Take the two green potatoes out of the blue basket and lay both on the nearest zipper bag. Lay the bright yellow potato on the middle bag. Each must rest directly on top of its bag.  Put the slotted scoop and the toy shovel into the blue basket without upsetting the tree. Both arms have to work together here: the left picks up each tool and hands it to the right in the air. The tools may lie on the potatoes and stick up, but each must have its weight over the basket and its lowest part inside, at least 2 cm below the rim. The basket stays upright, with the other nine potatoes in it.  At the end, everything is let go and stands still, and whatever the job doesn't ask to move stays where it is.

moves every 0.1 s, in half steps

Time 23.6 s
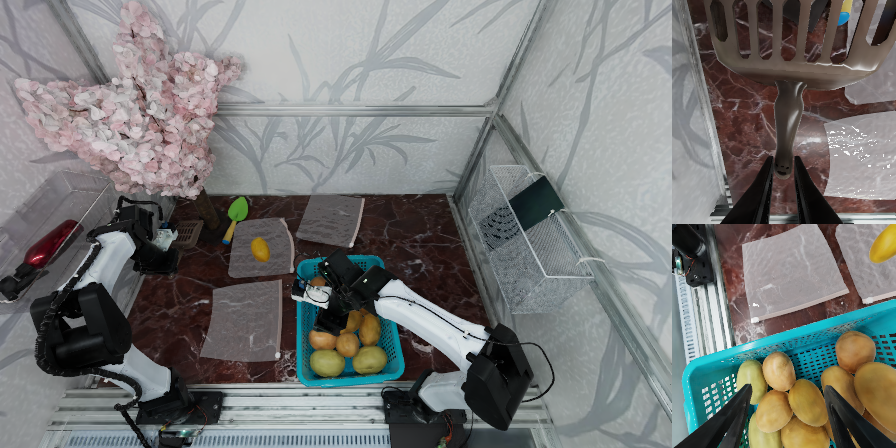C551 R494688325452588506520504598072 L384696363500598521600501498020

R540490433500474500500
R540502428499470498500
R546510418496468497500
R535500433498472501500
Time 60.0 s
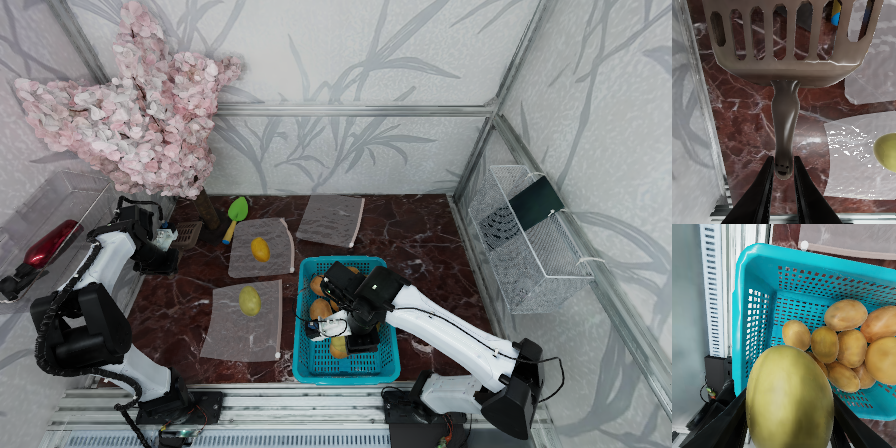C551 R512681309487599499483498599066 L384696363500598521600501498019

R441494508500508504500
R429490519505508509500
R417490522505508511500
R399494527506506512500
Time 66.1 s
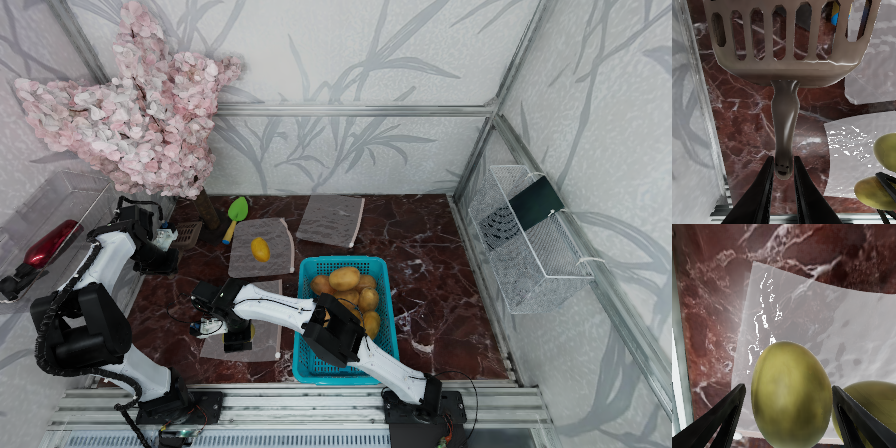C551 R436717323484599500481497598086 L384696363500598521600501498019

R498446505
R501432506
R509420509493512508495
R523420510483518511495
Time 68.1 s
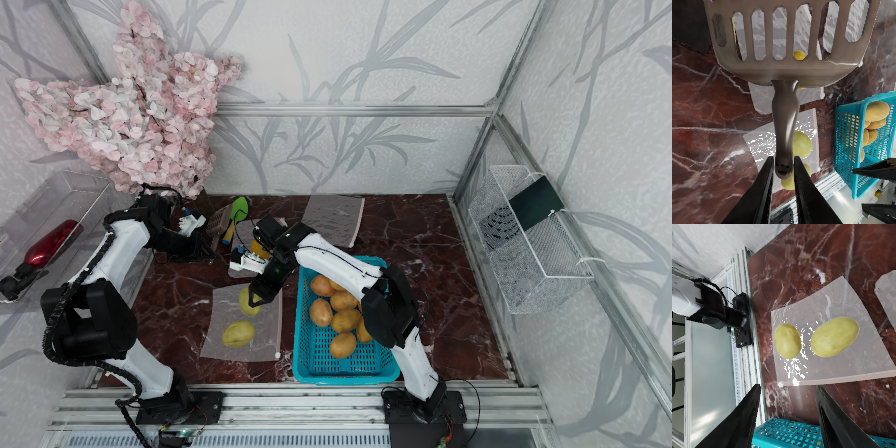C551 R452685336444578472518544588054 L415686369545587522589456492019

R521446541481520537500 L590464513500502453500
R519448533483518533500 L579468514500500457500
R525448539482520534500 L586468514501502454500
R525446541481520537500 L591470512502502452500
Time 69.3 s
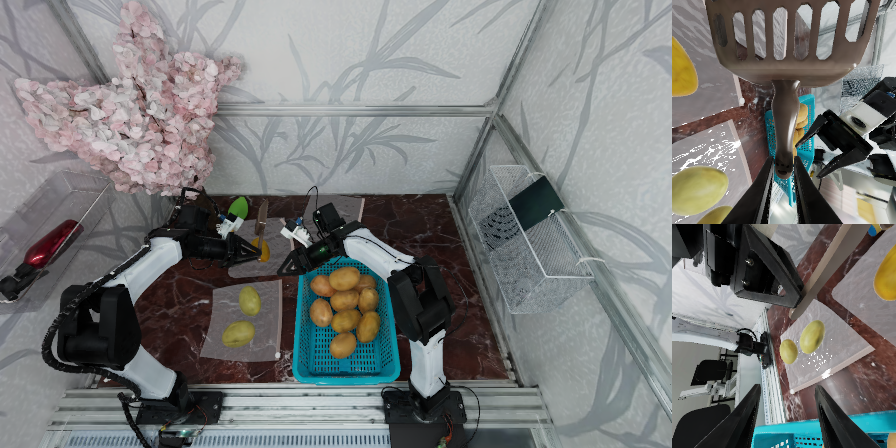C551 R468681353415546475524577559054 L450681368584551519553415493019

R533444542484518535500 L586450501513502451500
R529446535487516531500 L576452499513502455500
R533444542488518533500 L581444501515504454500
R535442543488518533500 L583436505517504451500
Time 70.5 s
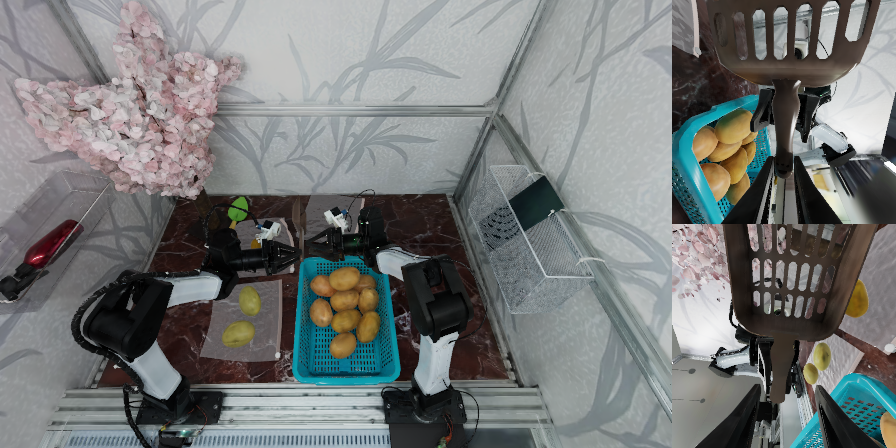C551 R485676370401510496509597523054 L481675364599505516506401490019

R522462525500508518500 L496484506511496495500
R520474521498508514500 L496488505509496495500
R523484522496508513500 L496490505507496496500
R523488524497510513500 L496492505507496496500
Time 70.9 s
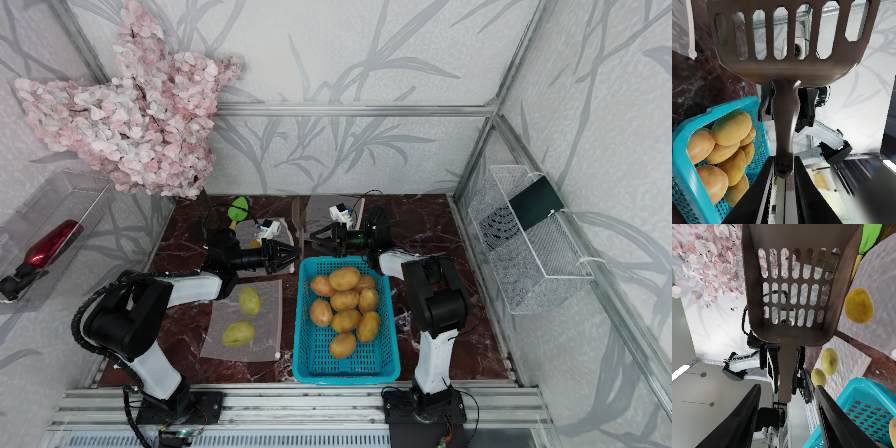C551 R487672374400502500502598518054 L481673364599503516505401489019

R522488520497508513500 L496494505505496497500
R521486519499508512500 L496494505505496497500
R520486521498510510500 L496494505506496499500
R518486518500510509500 L496494505506496499500
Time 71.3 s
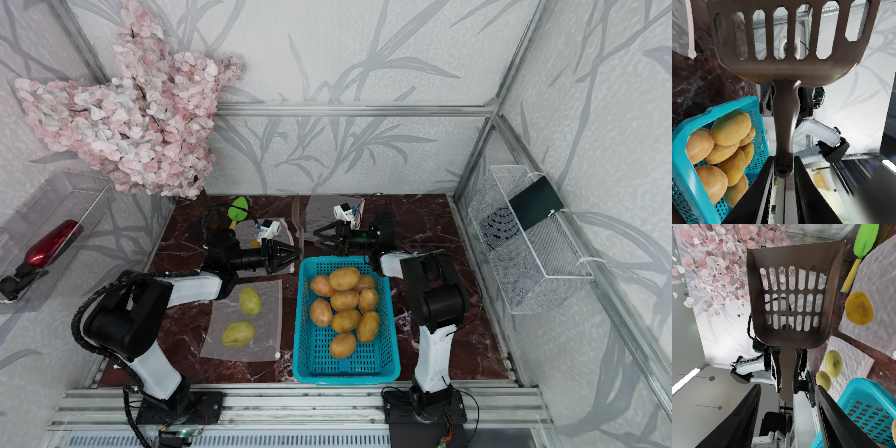C551 R489671376400498502499599514054 L481673364599503516505401489019

R514490515504508507500 L496494505506496499500
R510494511505506504500 L496494505506496499500
R510496511505506504500 L496494505506496499500
R510496511505506502500 L497494504506496499500
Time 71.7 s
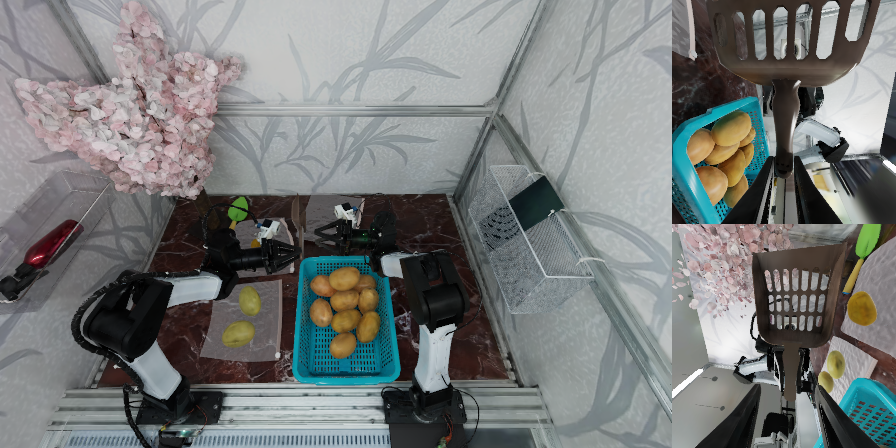C551 R490670376400497502497599513054 L481673365599503517505401489019

R510496511505506502500 L496494502506498499500
R510498511505506502500 L498494501506498499500
R510498511505506502500 L498492501508500498500
R510498511505506502500 L498492501506500499500
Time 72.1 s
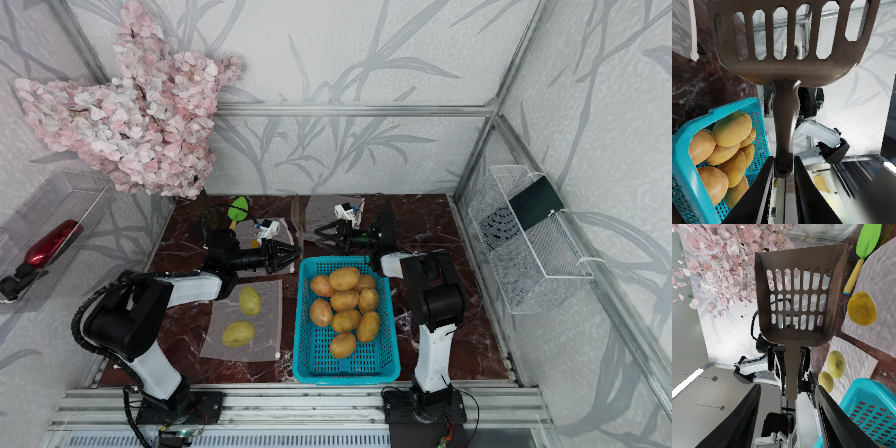C551 R490670376400497502497599514054 L481674365598503517505401489019

R510498511505506502500 L498492501505500497500
R510498511505506502500 L498494501505500497500
R507498510505506502500 L498494501505500497500
R504498507504504503500 L498496501
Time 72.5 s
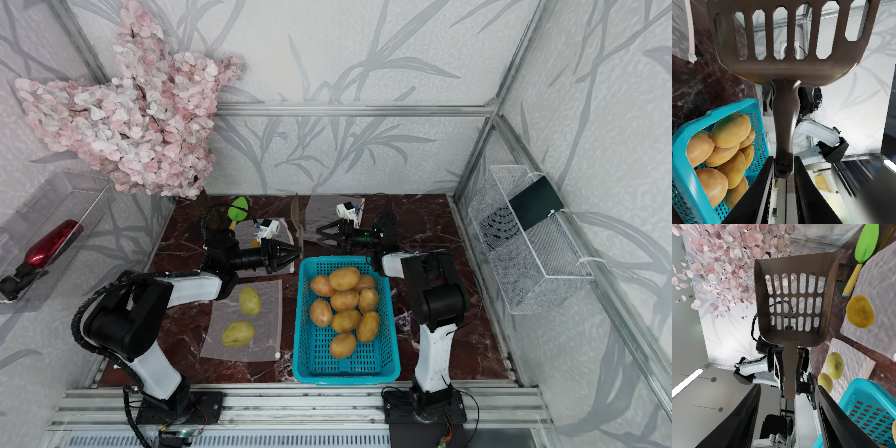C551 R491670376400496504497599515054 L481673365598502518505401487019

R500500504
R500500504
hold
hold
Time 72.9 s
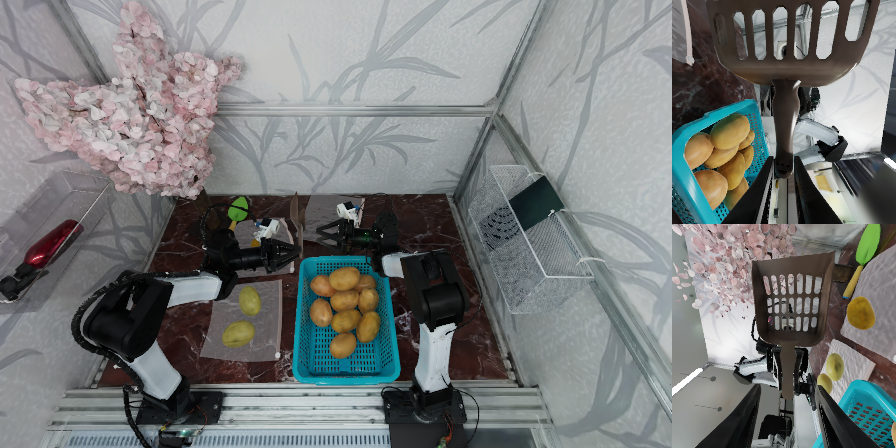C551 R491670377400496504497599516054 L481672365598501518504401486019

hold
L500504500
L500504500
L500504500
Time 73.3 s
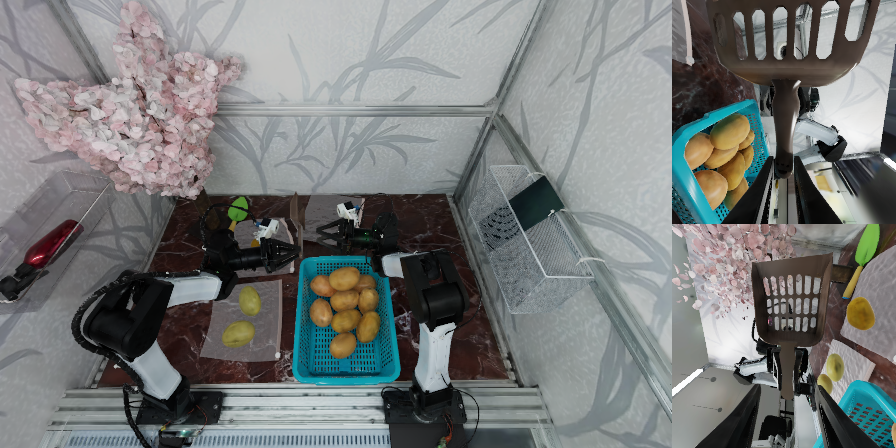C551 R491670377400496504496599515054 L481672365598501518504401486019

hold
hold
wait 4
R470498502 L501502497501500502490
R439496504502500499500 L504502494503502501490
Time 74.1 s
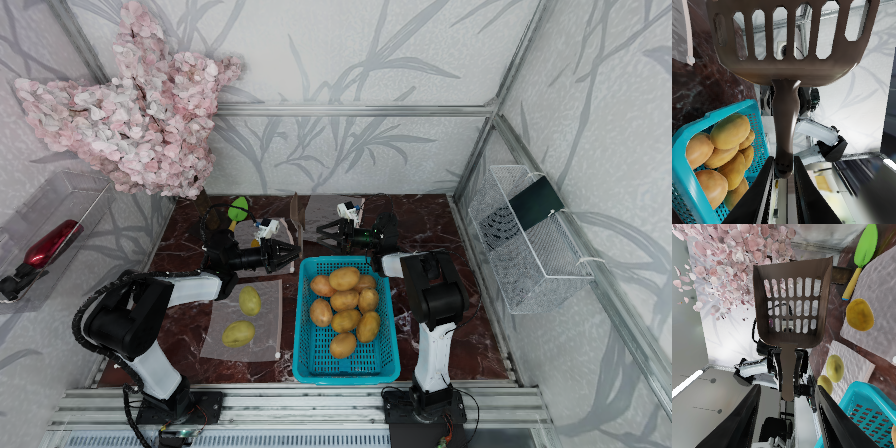C551 R490670378400496506497599515054 L481673365598501518504401486019

R442494505 L504502494
R426492504 L504500495
R420492507504498498500 L503498496
R436494510 L504498498
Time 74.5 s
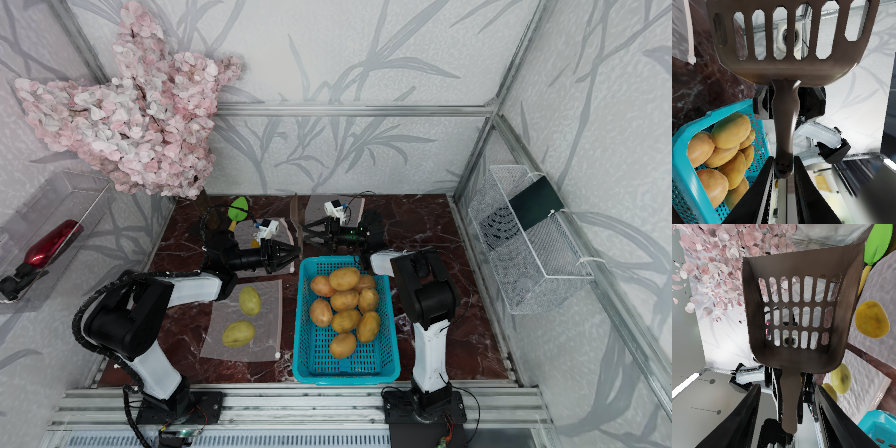C551 R482670378400495505496599516054 L481673365598501518504401486019

R455496505 L504498498
R481498503 L503498496
R490498503 L504498498
R492496502 L504498498
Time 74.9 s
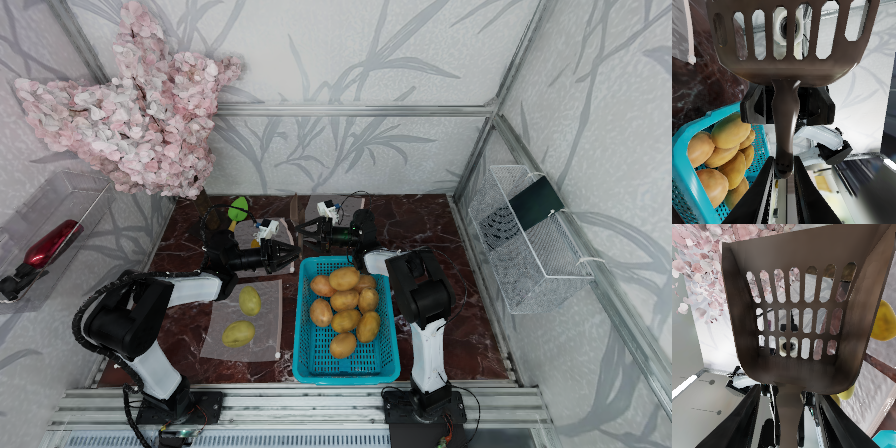C551 R476670378400496504497599515054 L481673365598501518504401486019

R492494502504500500493 L504498498
R491494500504500500493 L503498496
R491494500504498500486 L503498496
R493494499504498500486 L504498498
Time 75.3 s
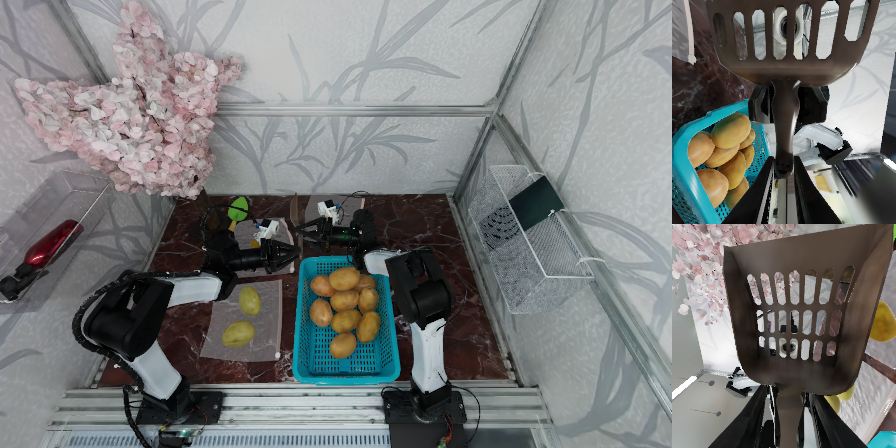C551 R476670379400496505497599515043 L481673365598501518504401487019

R493494499504498500486 L504498498
R492492497504498500486 L504498498
R492492497504498500486
R493492499504498500486
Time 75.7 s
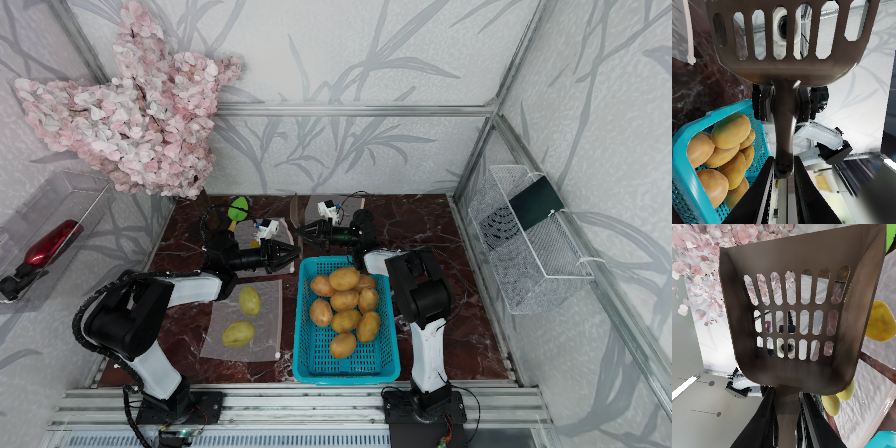C551 R476670379400496505497599515023 L481673365598501518504401486019

R493492499504498500487
R493492499504498500493
R492492497504498500493
R492492497504498500493 L500498500503500501533
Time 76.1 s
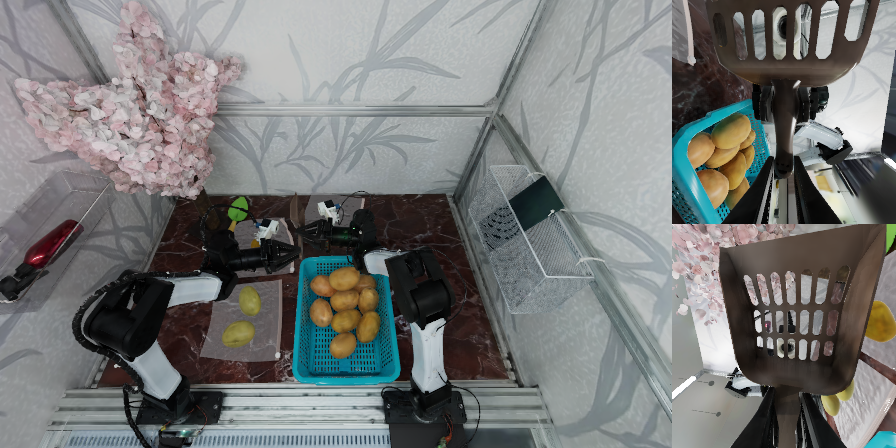C551 R476670379400496505497599515023 L481673365598501518504401485024

R493492499 L500498500501500502533
R496492500 L500498500500500500522
R496492500
R496492500
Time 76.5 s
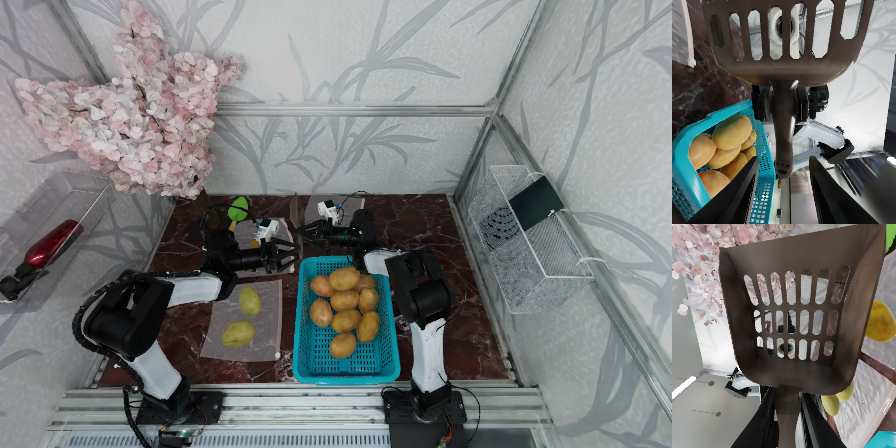C551 R476670379400496505497599515023 L481673365598501518504401484050

R496492500
R518496495504500498490 L470498498
R541500492 L440498493
R552502487503500496490 L427498488
R562502473505504488490 L417490487502502504500
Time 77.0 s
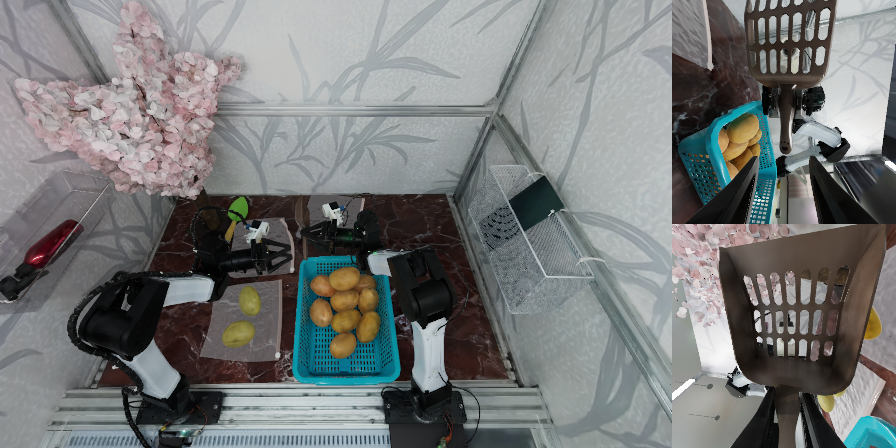C551 R481674380400499508500599513023 L472675366598503521506401487050

R561490457511506481490 L420484485508504507500
R553480446516506478490 L424488483508504512500
R551482438520508469490 L427506494510500524500
R553504437516512460490 L434522507509498536500
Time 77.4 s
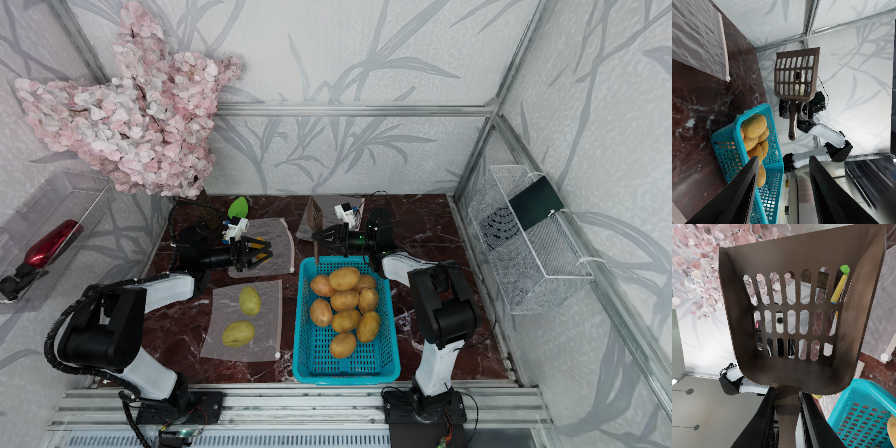C551 R489670373401508513511597521023 L459674368596508525514403481050

R556522433512516453490 L439526522513494543500
R557530432511518452490 L440530524513492547500
R560538429509520448490 L439540522512488550500
R561542431508520449490 L438544523511486553500
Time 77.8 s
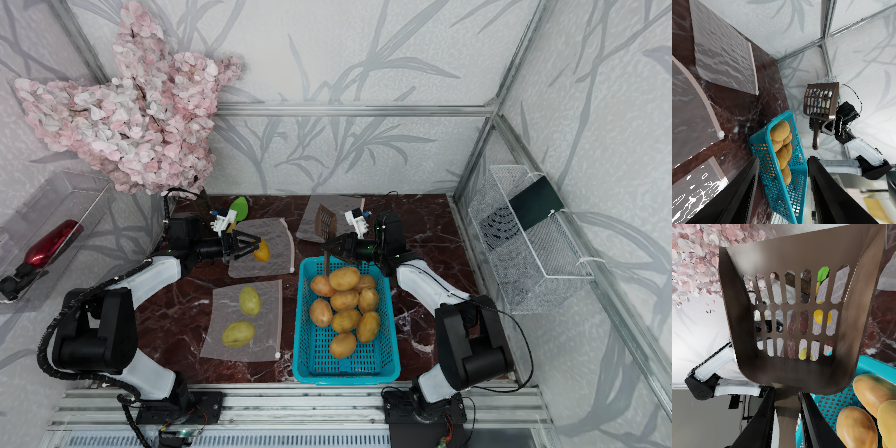C551 R497670365407528525534590527023 L449676375591526533535411472050

R562544432509522448490 L436542528513484552500
R558548434509522448490 L433542532514484554500
R556556438509522448490 L433544536513482552500
R553558441509520448490 L431544540511482553500
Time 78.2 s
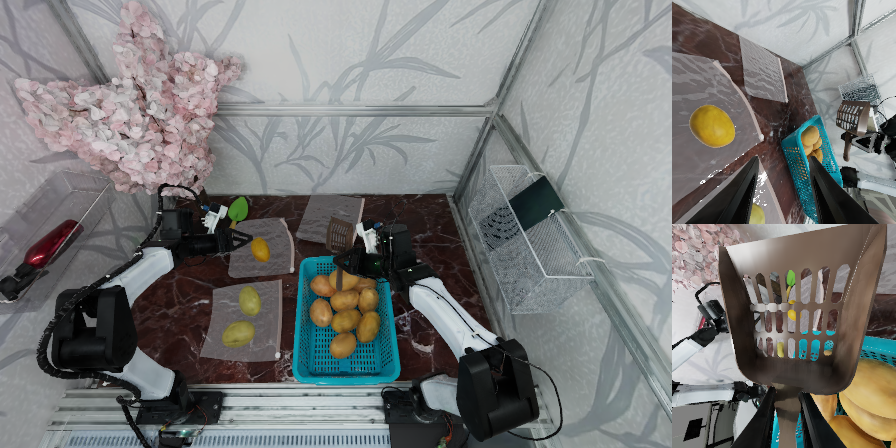C551 R505674357420547538558577527023 L440681381579543544559425468050

R548566444509520448490 L430540543513482552495
R546570449509522448490 L427536546516480553495
R546574454512522449490 L427534546516480553500
R550574461513524451490 L427534546516480553500
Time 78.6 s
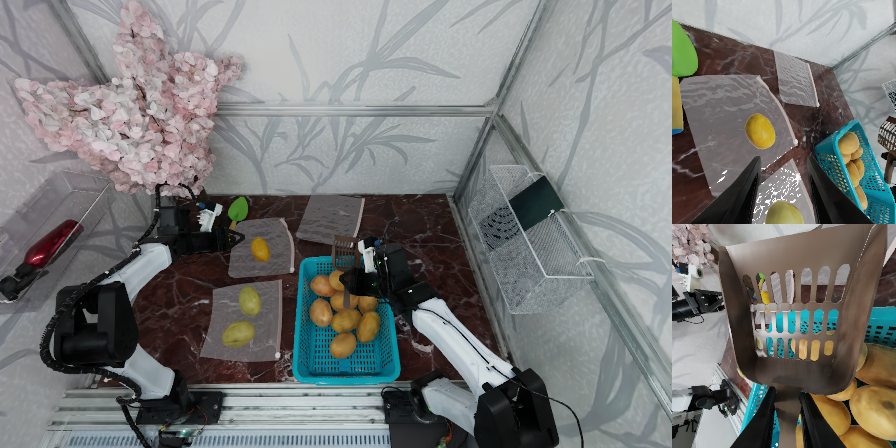C551 R510684349438562547577558525023 L430686387562557554578445469046

R547580469513524455490 L429534550516480553500
R544584475513522460490 L430534552516480553500
R536564486512516471490 L446522543514484540500
R524554499512514485490 L447522545515484542500
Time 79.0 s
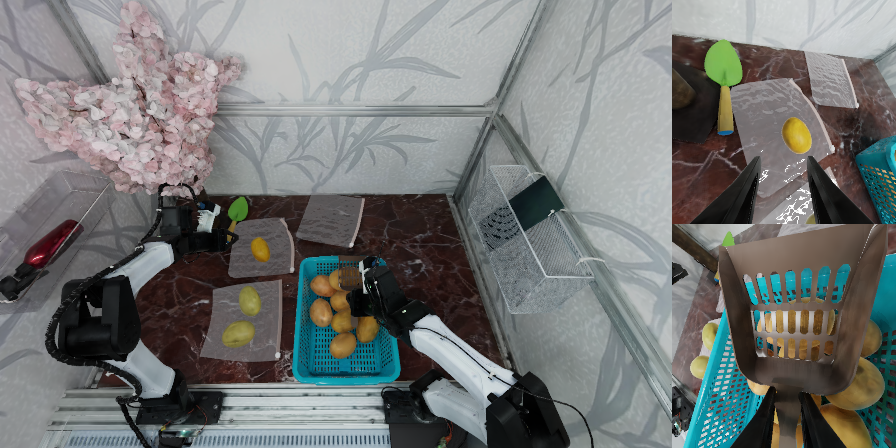C551 R516698343456573552589540519023 L421693393543566561590466473046

R514546509515510494490 L445524551516484544500
R504530507513506500490 L444530553516482548500
R498514505508502503490 L450532548514482545500
R495494507509502504490 L459524543513486538500
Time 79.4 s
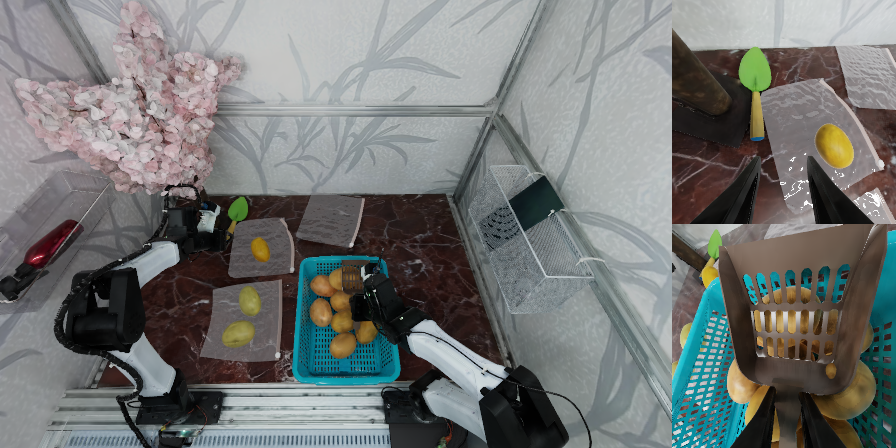C551 R518704344460573555591537518023 L415699398526570566596485478046

R496494505507500505490 L471510531512490528500
R496496502505500504490 L474510524509490522500
R496498500 L480510522508492520500
L482514518505492518500
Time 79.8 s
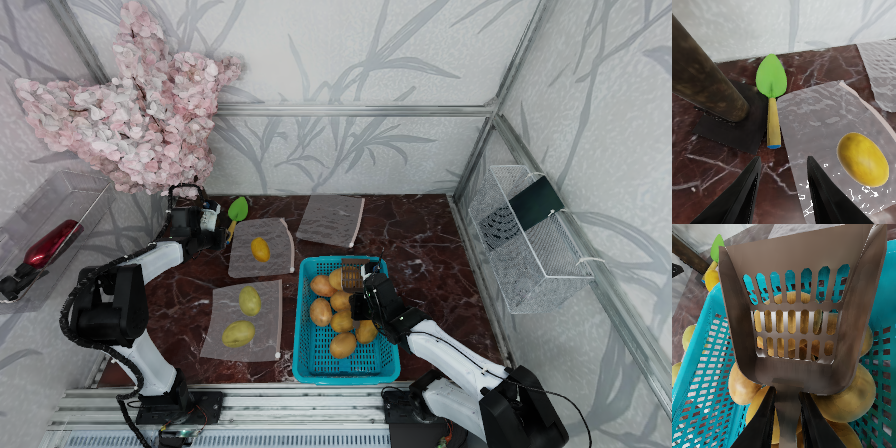C551 R517703344459572557591537518023 L410700402514569571598499482046

L485518514504492516500
L486516512503492514500
L488512513503494514500
L488514511502494513500
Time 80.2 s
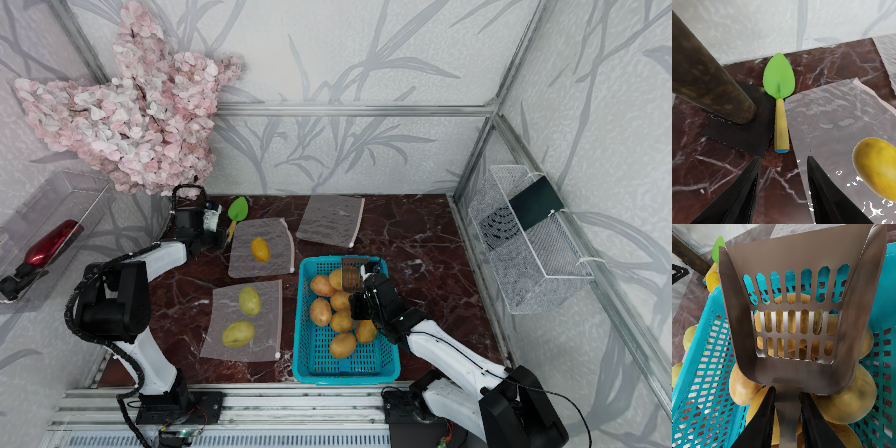C551 R517703345459571557591537519023 L408703404507569572598507484046

R498502496 L491514509501494511500
R498502496 L495510507502496508500
R498502496 L498504505
R500500496
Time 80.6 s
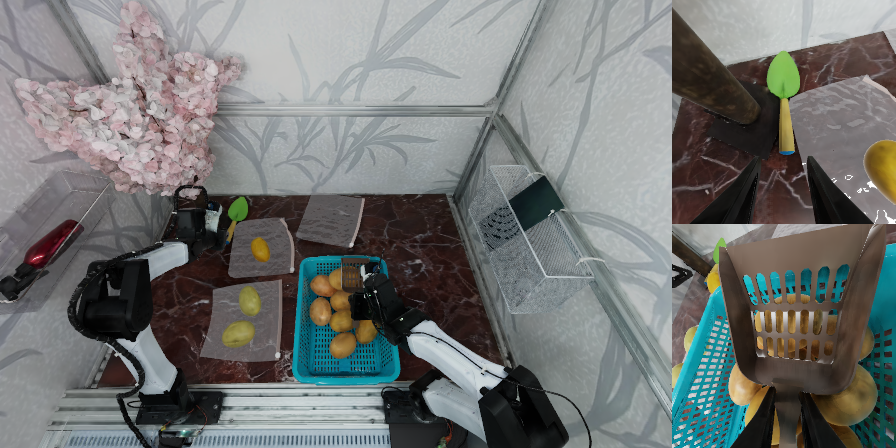C551 R517703345459570558591538519023 L407704405503569573598511485046

R500500496
R500500496 L501504502
R500500496 L503504501
R500500496 L502504499
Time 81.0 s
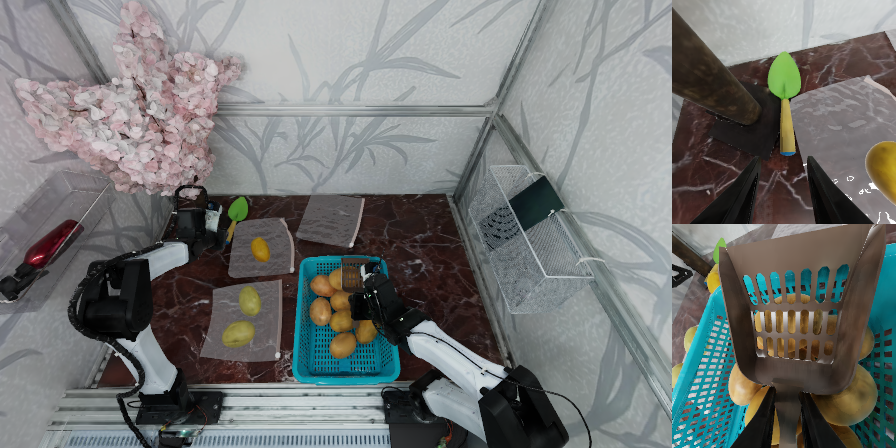C551 R517703345459570558591538519023 L407704405503568573598512486046

R500500496 L502504499
L502504499
L502504499
L502504499
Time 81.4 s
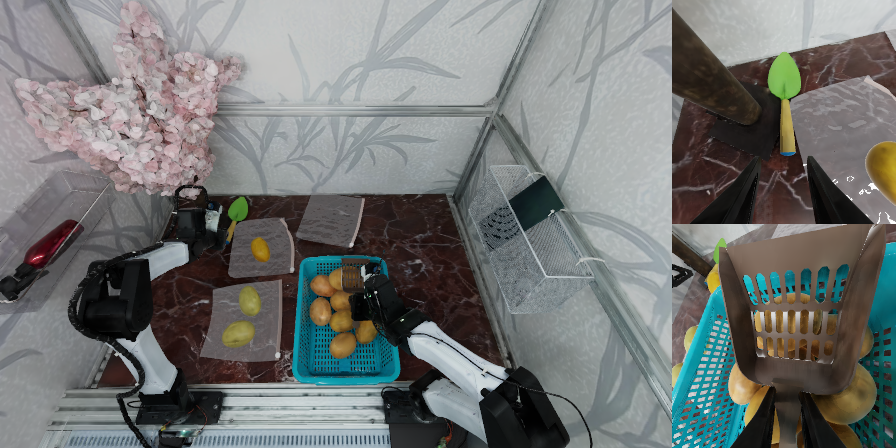C551 R517703345459570558591538519023 L407704405502568573598512486046

L502504499
L502504499
L502504499
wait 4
L500524518496496493500
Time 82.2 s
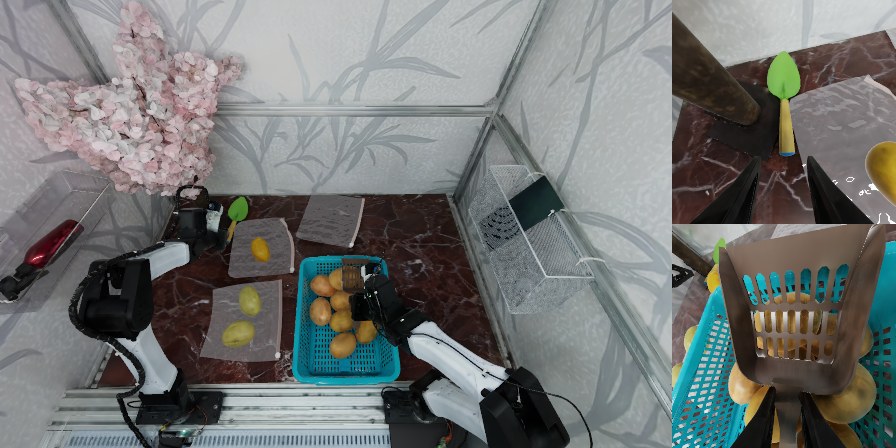C551 R517703344459570558591538519023 L407705405502568573598512486046

L501548538492492488500
L504554547491490487500
L503546550495492487500
L505532549501494488500
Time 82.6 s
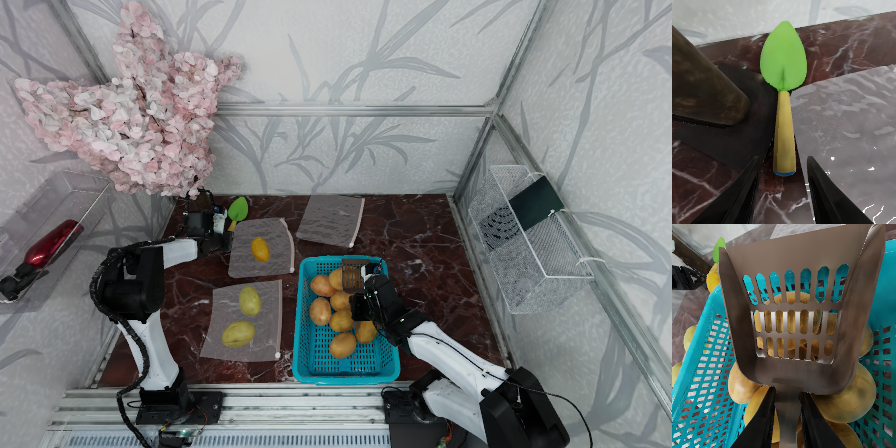C551 R517703344459571558591538519023 L407717410502574568599507489046

L504524547505496493500
L503524546506498495500
L503508532507498496500
L504492525507500496500
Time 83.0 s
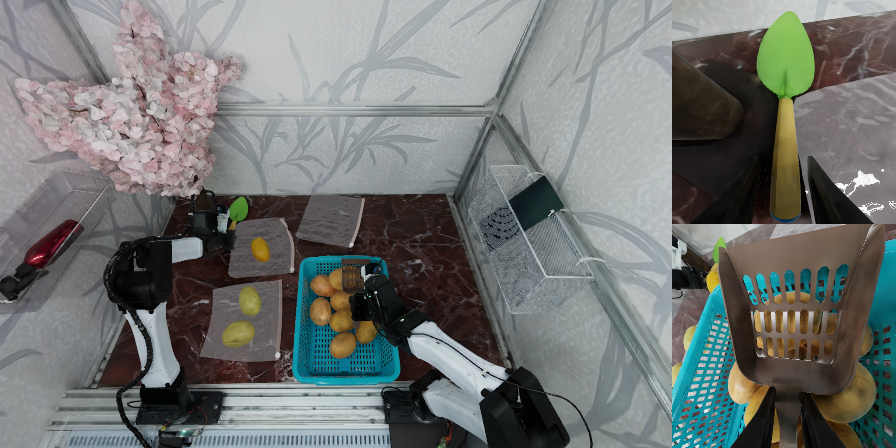C551 R517703344459571558591538519023 L407722415502573569599506491046

L504492512
L503492510
R498500501500500500524 L503492510501500497493
R498500501500500500524 L503492510501500497493
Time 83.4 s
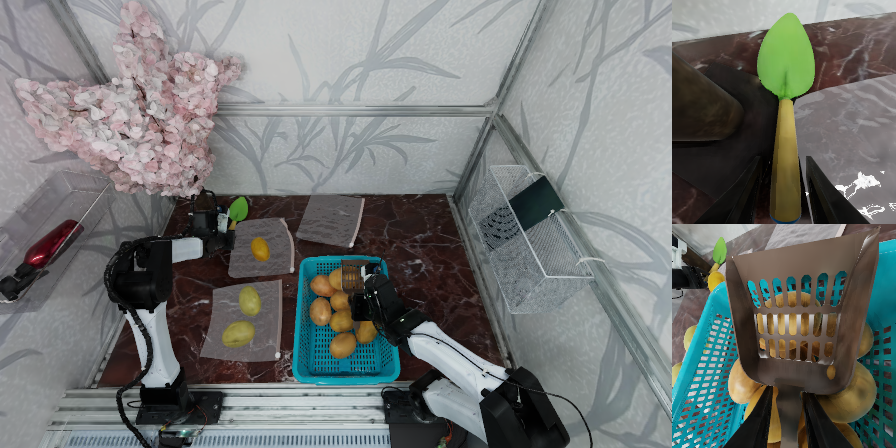C551 R517703344459571558591538519037 L407722415502572569599505491041

R498500501500500500516 L503492510501500497486
L505492509501500497486
L504492507501500497486
L503494505501502497486
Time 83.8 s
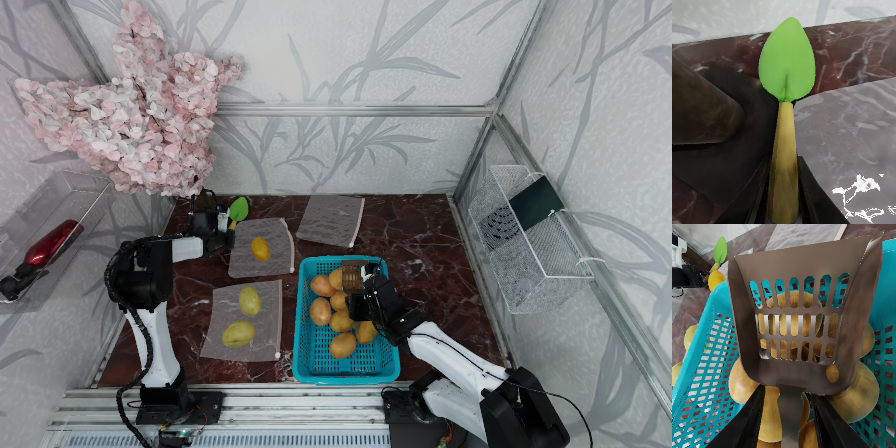C551 R517703344458571557591538519045 L407721416502572569599505491025

L502496504499502498486
L502494504499502498493
L502494504499502498493
R505464493 L513464495502502499493
